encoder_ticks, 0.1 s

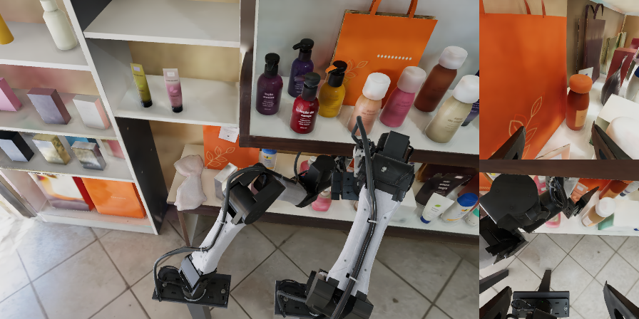R joints -22 63 92 -92 -9 -20, 191 -225 312, 49 -2 -87, 1 -100 3, 92. L joints -49 126 78 43 3 0, 408 -296 172, 62 -78 -8, -78 -62 1, 64. Camera -287 19 955, 65 7 -76, 11 -99 1
1800,2760,3096,1005,1945,1820,92,1494,3480,2937,2533,2086,2043,64

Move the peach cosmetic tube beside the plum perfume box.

1800,2760,3096,1005,1945,1820,92,1475,3514,2989,2466,1987,2031,63
